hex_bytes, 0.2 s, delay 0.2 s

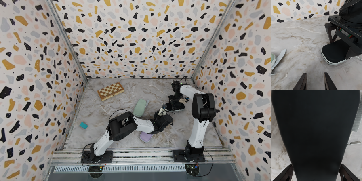R 328 827 527, -4 100 0, 13 0 -99, 77. L 217 778 447, 29 36 89, 95 -1 -30, 29. Camera 870, 1 77 64, 100 -1 0

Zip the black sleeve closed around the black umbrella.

8367F17FF7FA80A92D9D57BC9638717CB806810B47
